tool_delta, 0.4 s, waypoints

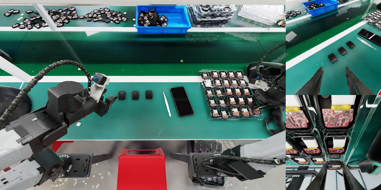R 534 510 175, 0 96 -27, 100 0 -1, 36. L -134 434 204, 45 60 66, 82 1 -57, 54. Camera 562, 1 91 42, 100 -1 0

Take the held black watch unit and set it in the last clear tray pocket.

R498504504500499499464 L500501499500500500501
